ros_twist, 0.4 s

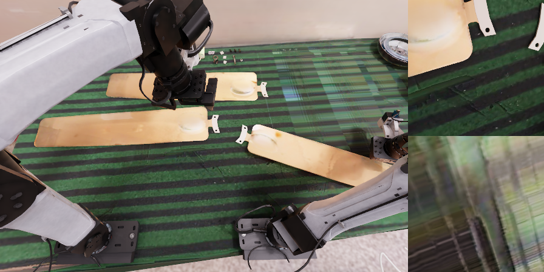R 214 -595 14, 15 -22 -97, -27 -95 17, 0. L 277 -14 206, 10 -25 -96, -19 -96 23, 95. Camera -5 -33 587, 46 -2 -89, -2 -100 1

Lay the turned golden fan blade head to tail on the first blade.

right_twist: {linear: {x: -0.051, y: -0.054, z: 0.078}, angular: {x: 0.10, y: -0.29, z: -0.02}}
right_gripper: {position: 0.000}
left_twist: {linear: {x: -0.001, y: -0.116, z: -0.056}, angular: {x: -0.09, y: 0.15, z: -0.06}}
left_gripper: {position: 0.095}
